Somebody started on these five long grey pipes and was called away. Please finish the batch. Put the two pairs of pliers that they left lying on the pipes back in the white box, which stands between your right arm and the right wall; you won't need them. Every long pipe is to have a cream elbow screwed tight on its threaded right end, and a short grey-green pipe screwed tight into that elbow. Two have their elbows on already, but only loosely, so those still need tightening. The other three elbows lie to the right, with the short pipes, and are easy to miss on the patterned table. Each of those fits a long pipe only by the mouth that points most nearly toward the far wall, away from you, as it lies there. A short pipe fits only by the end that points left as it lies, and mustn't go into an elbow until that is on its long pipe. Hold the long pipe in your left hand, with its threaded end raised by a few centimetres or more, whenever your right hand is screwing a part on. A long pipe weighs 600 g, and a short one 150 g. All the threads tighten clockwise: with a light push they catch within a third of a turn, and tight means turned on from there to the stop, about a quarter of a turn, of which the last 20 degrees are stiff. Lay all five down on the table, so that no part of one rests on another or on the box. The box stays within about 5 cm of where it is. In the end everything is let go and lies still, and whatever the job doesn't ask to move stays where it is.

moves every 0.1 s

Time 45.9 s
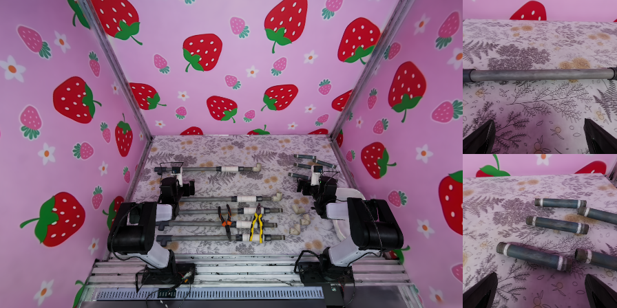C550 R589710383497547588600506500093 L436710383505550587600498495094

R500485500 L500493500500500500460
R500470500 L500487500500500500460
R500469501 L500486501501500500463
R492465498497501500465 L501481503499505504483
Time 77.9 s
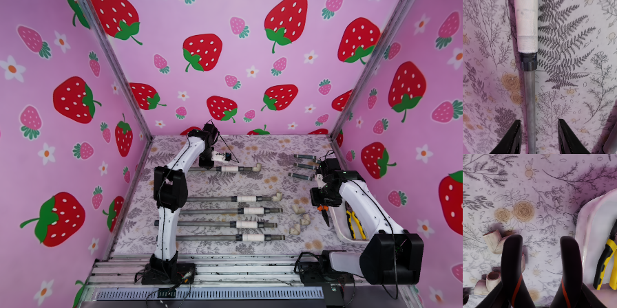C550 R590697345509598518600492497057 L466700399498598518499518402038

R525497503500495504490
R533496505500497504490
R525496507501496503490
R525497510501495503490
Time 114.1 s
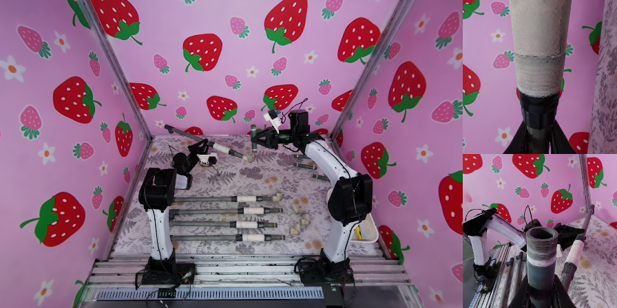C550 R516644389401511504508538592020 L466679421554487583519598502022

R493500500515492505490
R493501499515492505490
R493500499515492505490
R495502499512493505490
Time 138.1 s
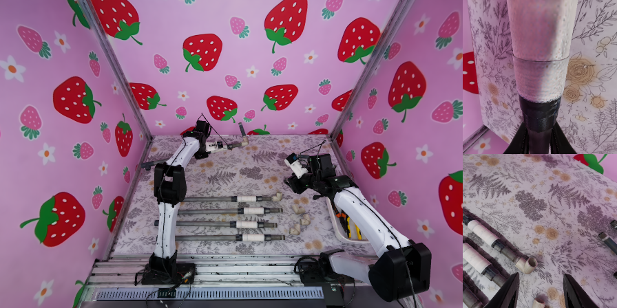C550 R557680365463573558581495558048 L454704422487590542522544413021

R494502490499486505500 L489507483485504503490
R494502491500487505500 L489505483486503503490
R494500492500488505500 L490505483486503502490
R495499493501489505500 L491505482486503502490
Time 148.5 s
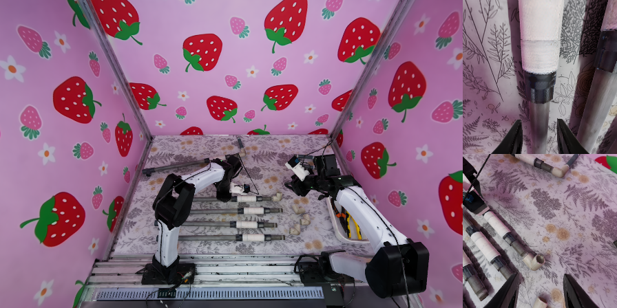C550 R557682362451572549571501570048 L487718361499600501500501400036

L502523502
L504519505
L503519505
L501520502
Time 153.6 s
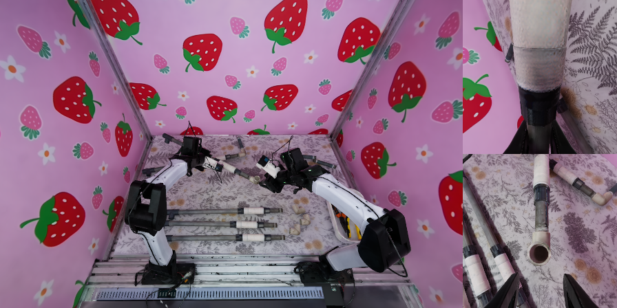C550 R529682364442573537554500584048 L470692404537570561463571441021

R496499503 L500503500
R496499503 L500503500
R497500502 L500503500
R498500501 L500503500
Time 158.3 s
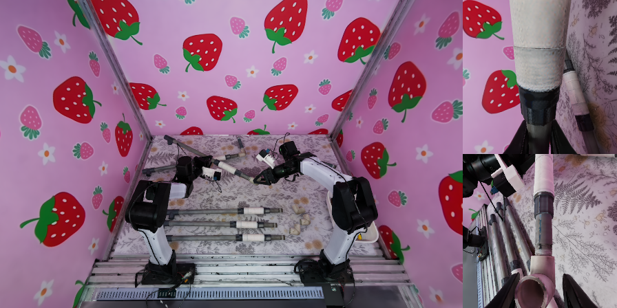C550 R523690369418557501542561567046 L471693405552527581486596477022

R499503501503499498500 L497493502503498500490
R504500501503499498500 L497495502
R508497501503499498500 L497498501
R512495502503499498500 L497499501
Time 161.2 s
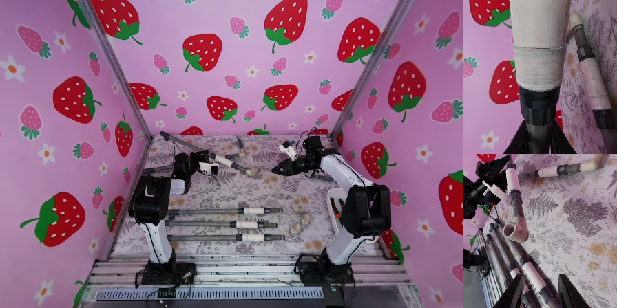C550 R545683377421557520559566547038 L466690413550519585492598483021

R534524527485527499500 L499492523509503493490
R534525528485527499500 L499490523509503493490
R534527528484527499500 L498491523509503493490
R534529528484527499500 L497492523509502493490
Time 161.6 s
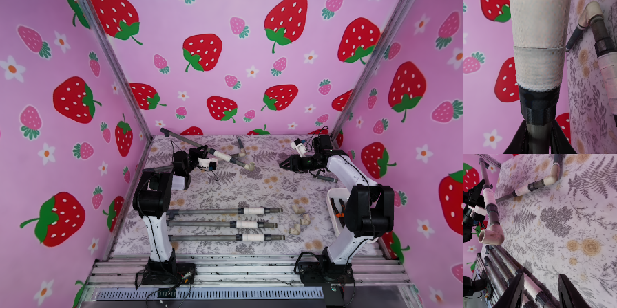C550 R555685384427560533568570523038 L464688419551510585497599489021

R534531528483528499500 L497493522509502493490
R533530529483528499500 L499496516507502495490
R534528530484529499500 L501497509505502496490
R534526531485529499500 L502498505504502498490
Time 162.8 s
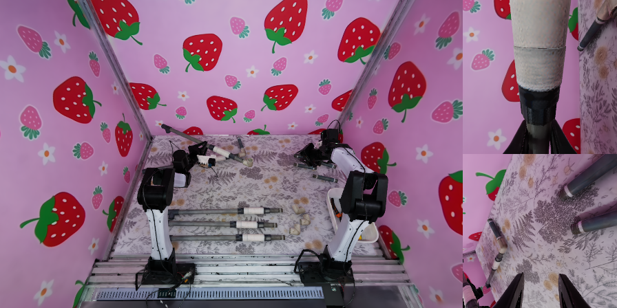C550 R581695407461575553555565449038 L464687424553501585503600497022

R534526524485531499500
R533527523485531499500
R533529521484531499500
R532531519484531499500
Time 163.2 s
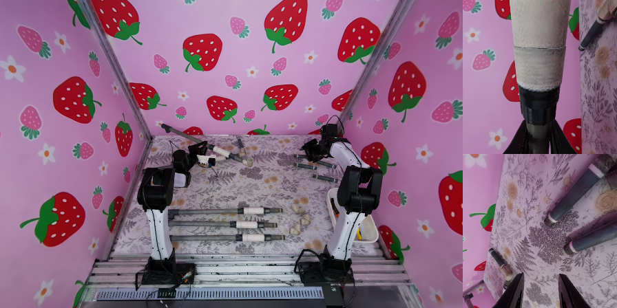C550 R588697416473580554539560430038 L464687424553501585503600497022

R531532517484531499500
R530533514483532499500
R529534513483532499500
R523531507486525499500
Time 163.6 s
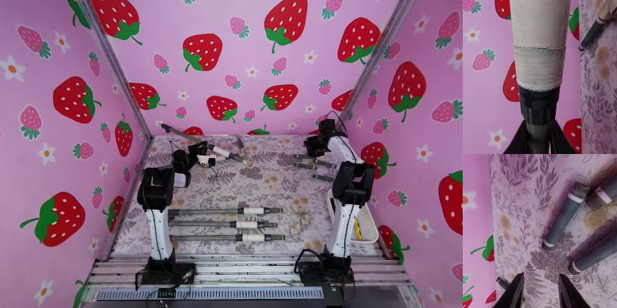C550 R595700422485585550519552417038 L464687424553501585503600497022

R518534502487523498500
R514535500487521498500
R514534503488521498500
R512531502490516498500
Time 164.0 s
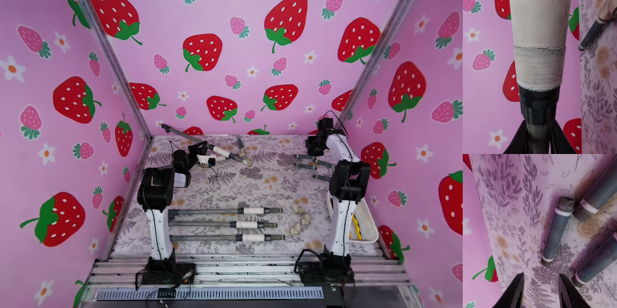C550 R599704424493589545504546411038 L464687424553501585503600497022

R508531499490514497500
R506529498490513497500
R505529500491513497500
R504531499491513497500
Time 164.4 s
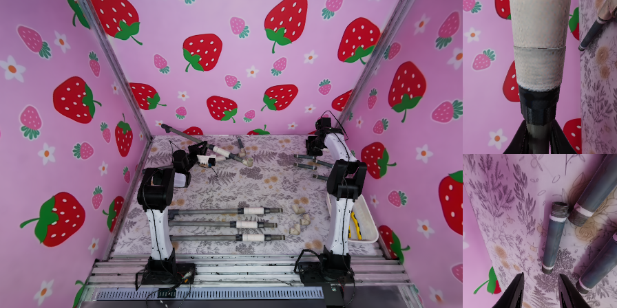C550 R600707425496591542495542409038 L464687424553501585503600497022

R504532498490513497500
R504530498491512497500
R504527497492510497500
R504525495493507497500
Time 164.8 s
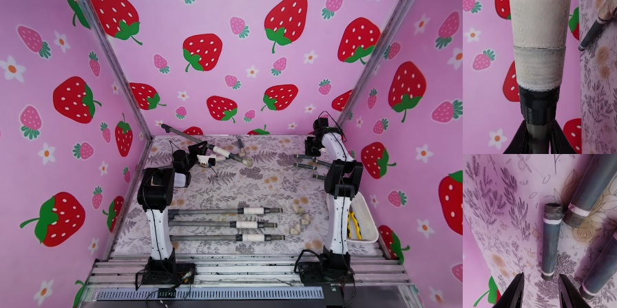C550 R600709426498592539488538408038 L464687424553501585503600497022

R504523496494505496500
R504522497495504496500
R504522497495504496500
R504522497495504496500
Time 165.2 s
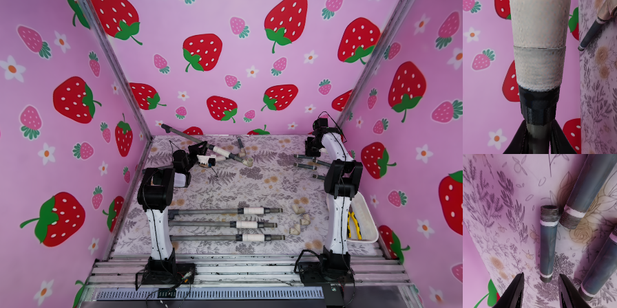C550 R600710425500593537487537408038 L464687424553501585503600497022

R503520498496503497500
R502513499497502498500
R502505500
hold
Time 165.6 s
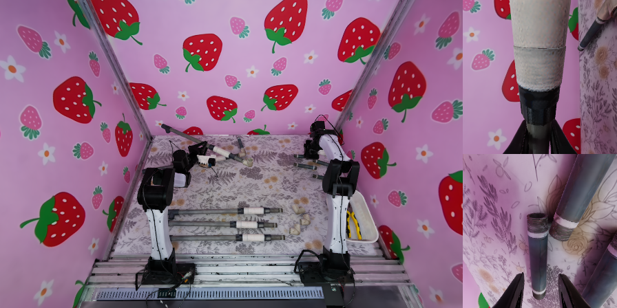C550 R601715425503594533485533407038 L464687424553501585503600497022

R501497501
R500497501
R500498500
hold
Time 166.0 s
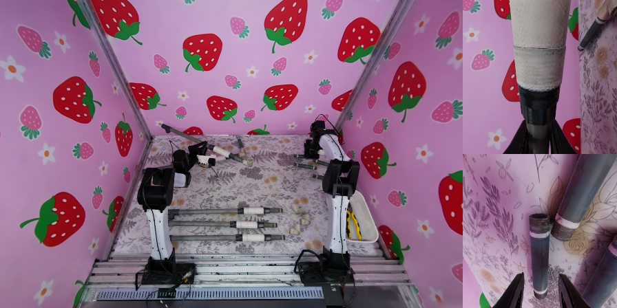C550 R601715425503594534485534407038 L464687424553501585503600497022

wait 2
R500508504
R500516508499499501500
R500519508
R500521505
R499518500
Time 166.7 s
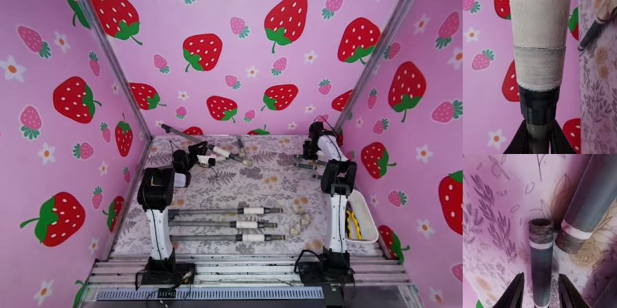C550 R601719427503594533485533407038 L464687424553501585503600497022

R499513501
R499515501
R499518500
R499519500
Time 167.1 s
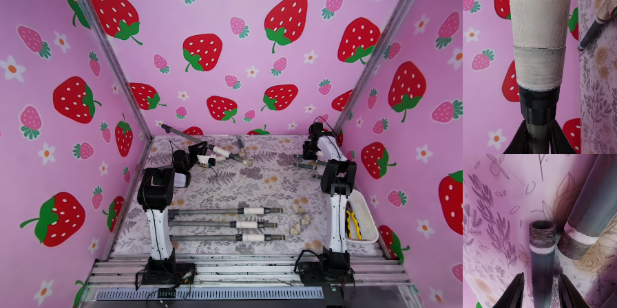C550 R601721427503594534485534407038 L464687424553501585503600497022

R499521500
R499519499
R499517499
R499517499499499501462
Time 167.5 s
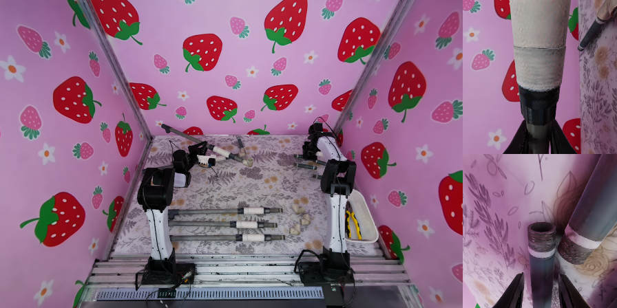C550 R601721428503594534485534407038 L464687424553501585503600497022

R498517499499499501462
R498516498499499501480
R498516496497499501480
R499516495497499501480
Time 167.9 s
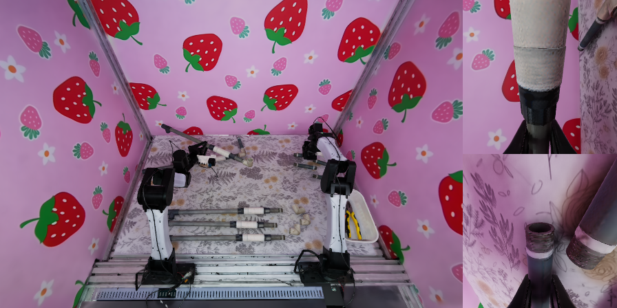C550 R601722429504593537485537408020 L464687424553501585503600497022

R498493493496499501490
R498470492496499501490
R498458493498499501490
R498447496503499500490
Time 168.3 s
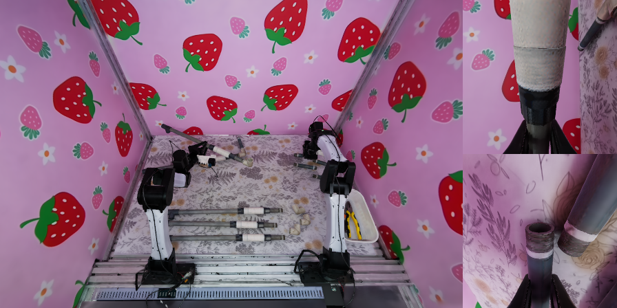C550 R601719427503595532485532406020 L464687424553501585503600497022

R498454499505499500490
R499460501506499500490
R500459505508499500490
R500458507508499499490
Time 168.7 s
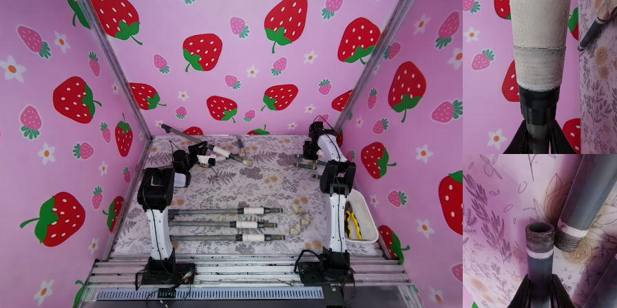C550 R601719425502596529485529405020 L464687424553501585503600497022

R500458507509499499490
R500458508509499499490
R501460508509499499490
R500468508508499499490
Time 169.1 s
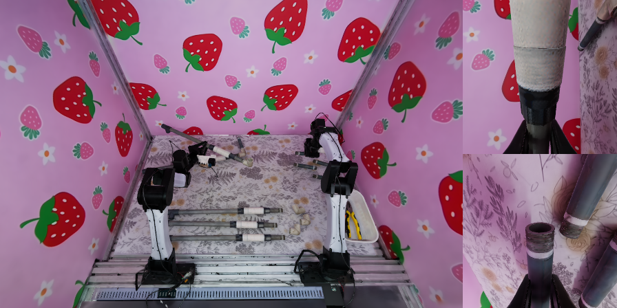C550 R601712426503594533486533407020 L464687424553501585503600497022

R500480506505499500490
R500494503
R500504501
R499509499
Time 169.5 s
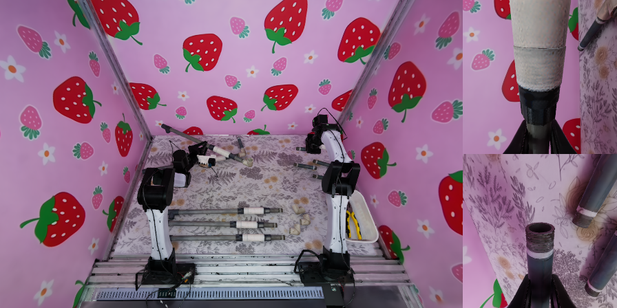C550 R601706427503593538486538408020 L464687424553501585503600497022

R499509499
R500508499
R500508499
R500508499
R500508499
R500508499
R500508499
R500500497504494499490
R499491494510488497490
R496478492517483496490
R497449503527481495490
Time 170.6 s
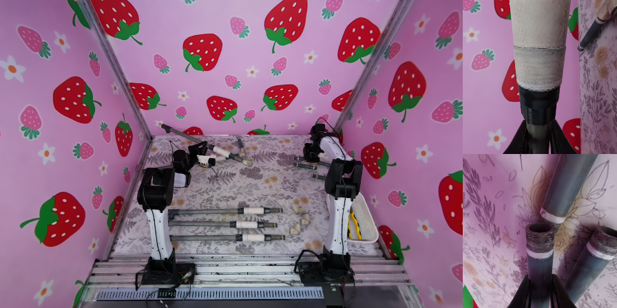C550 R598715419498594533497533406020 L464687424553501585503600497022

R495431515535480495490
R491432517536479495490
R486443513533478495490
R483452508531478495490
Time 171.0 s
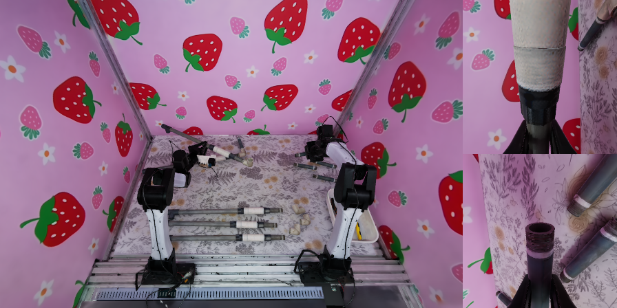C550 R595704418493583555515555418020 L464687424553501585503600497022

R481455507530478495490
R479451506531478495490
R477446507533477495490
R475443506534477495490
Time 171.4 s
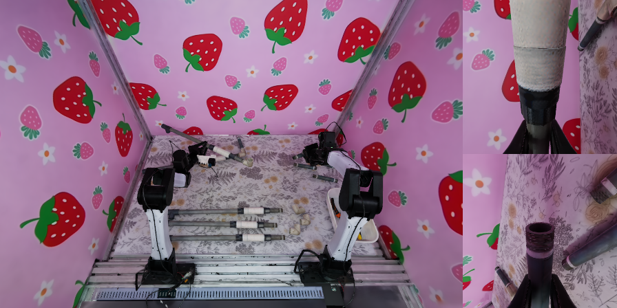C550 R590700415482573566532568434020 L464687424553501585503600497022

R474443504534477495490
R473444503533477495490
R471444501533476495490
R470444499533476495490
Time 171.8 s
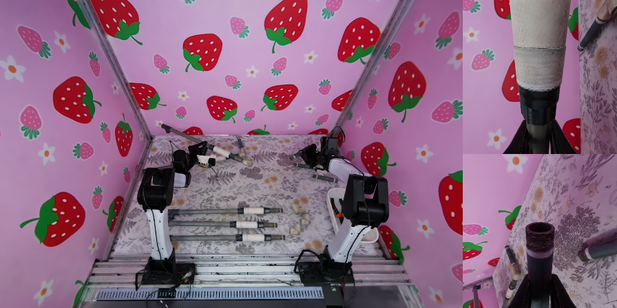C550 R584694413470559575545578457020 L464687424553501585503600497022

R468444497533475496490
R466443496533475496490
R465443494533475496490
R464443492534475496490
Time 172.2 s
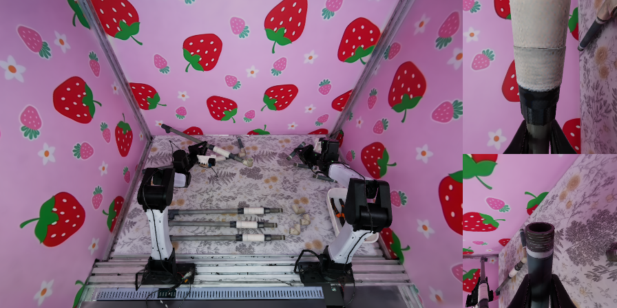C550 R575688410455545577554583483020 L464687424553501585503600497022

R463444490534475496490
R463445488534475496490
R462445487533475495490
R462446485533475496490
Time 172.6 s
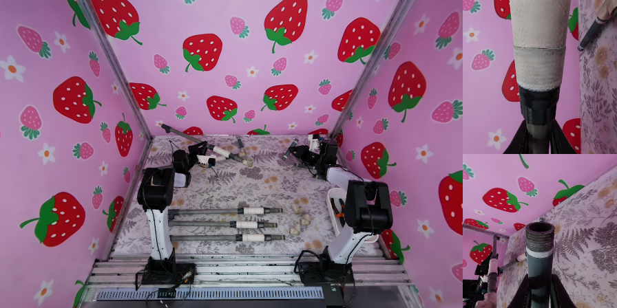C550 R566681408440531573557582512020 L464687424553501585503600497022

R461446484533475496490
R461449482533475496490
R460451480533475496490
R460453479532475496490
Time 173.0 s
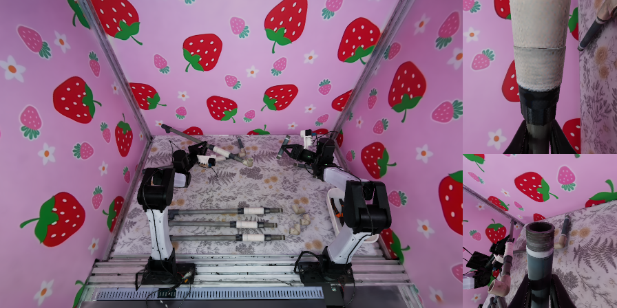C550 R555673404425518564553574541020 L464687424553501585503600497022

R460456479531476496490
R461459480531476496490
R461459482531476497490
R461460483531476497490
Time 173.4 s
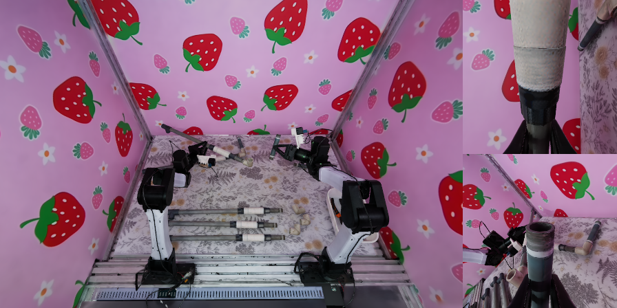C550 R543667399413509549543561566020 L464687424553501585503600497022

R461462484530476497490
R460465482530477497490
R460467481529477497490
R462470481528478497490
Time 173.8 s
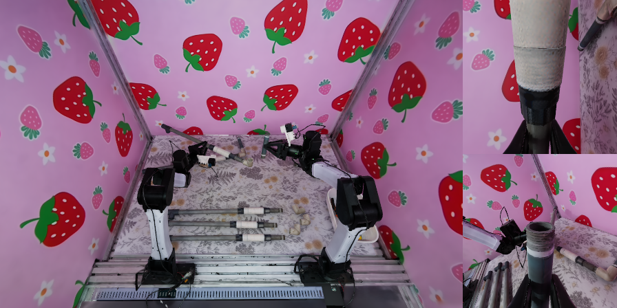C550 R531660395405503530528542586020 L464687424553501585503600497022

R473475486522483498490
R477480487518485498490
R480485488515487498490
R480487489514487499490
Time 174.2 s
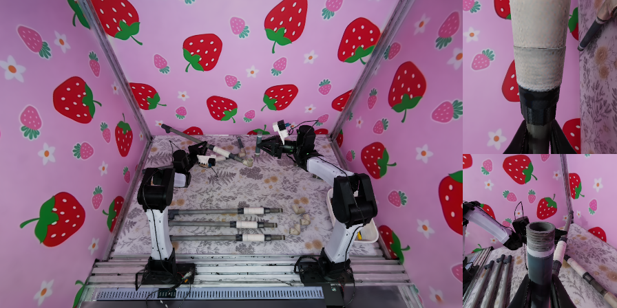C550 R524656393401502516516527595020 L464687424553501585503600497022

R481489488512488499490
R485494490511489499490
R490497492511491499490
R492499493510491499490
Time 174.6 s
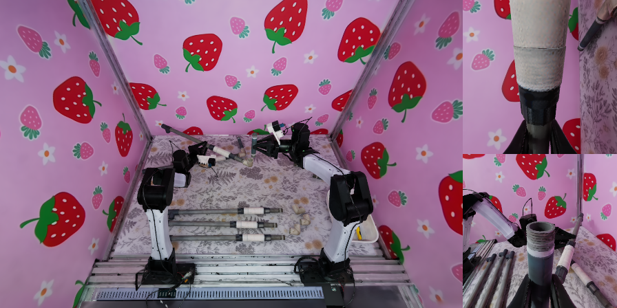C550 R519656391400503508508518598020 L464687424553501585503600497022

R492500493509491500490
R492499492509491500490
R492499491509491500490
R493497492508492500490
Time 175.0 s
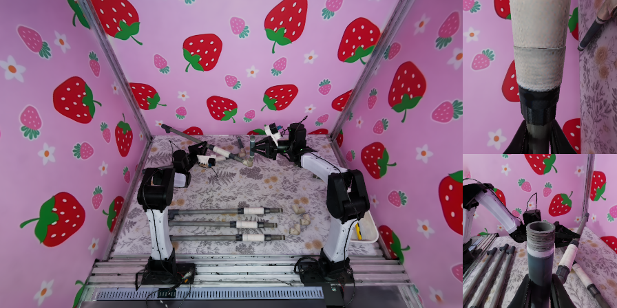C550 R518658390400504503503513599020 L464687424553501585503600497022

R495495493507494501490
R497494494505495501490
R497493495503496501490
R498493495502496501490
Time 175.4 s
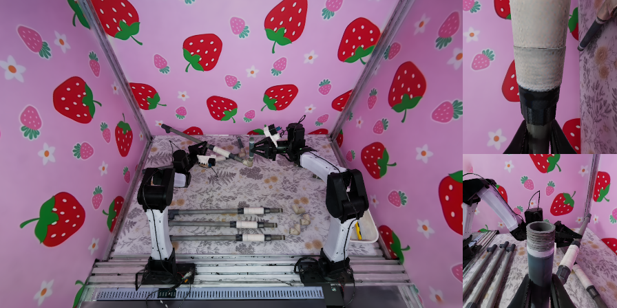C550 R517659390400505501501510600020 L464687424553501585503600497022

R498491496502496502490
R498491496503496502490
R498492496502497502490
R498493498502498501490
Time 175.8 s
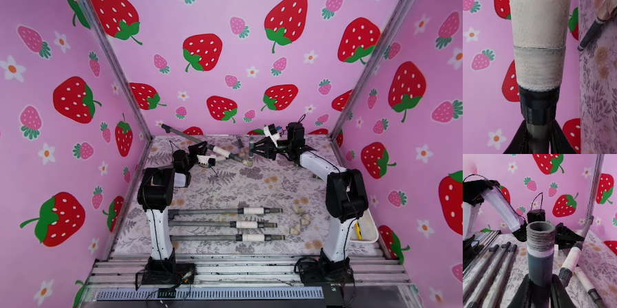C550 R516658389400504498498508600020 L464687424553501585503600497022

R499495499
R500497500
hold
R501502500
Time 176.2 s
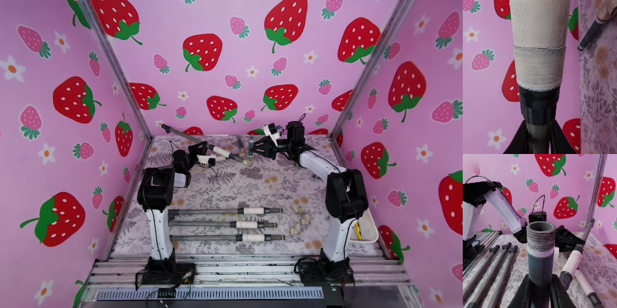C550 R516656388400504497497507600020 L464687424553501585503600497022

hold
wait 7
R500507500
R500513501501500500490
R500518501
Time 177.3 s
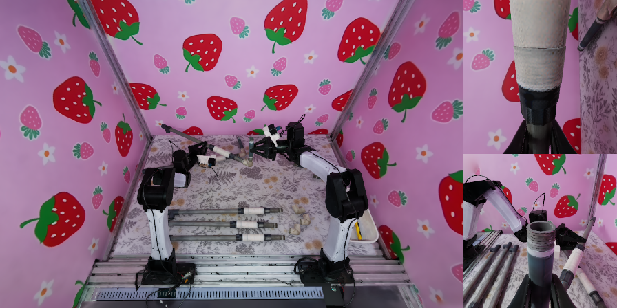C550 R516658388400504497497508600020 L464687424553501585503600497022

R500519501
R500520501
R500520501
R500516501
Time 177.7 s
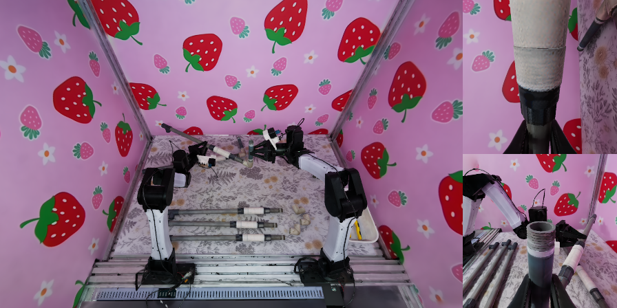C550 R516662388400504497497507600020 L464687424554502584501600497021

R500513501
R500509502500504499490
R500509502500508499490
R500509502499514499490
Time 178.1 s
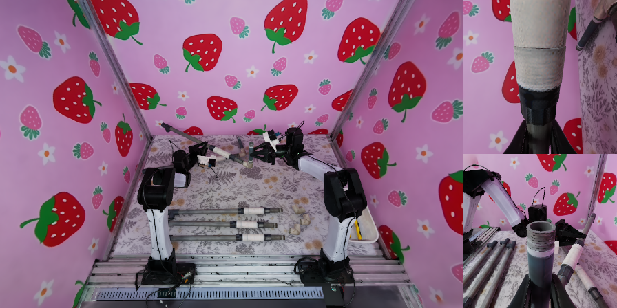C550 R516665388400504499499505600020 L464688424554502584499600498022

R500505503499518499490 L499498500498500497490
R499500504498524499490 L499495500499500496490
R499499506498527499490 L499494500499500496490
R500500506498530499490 L499494500499500496490
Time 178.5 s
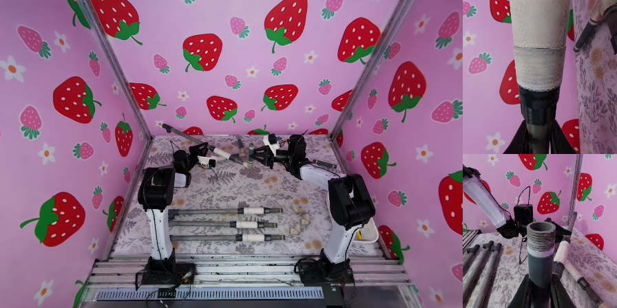C550 R517665387402505517517504598020 L465689424554503584500600497022

R500501507498531499490 L498494500500499497490
R501503508497531500490 L498494500
R501505508496532500490 L498494500
R502507508496532500490 L498494500
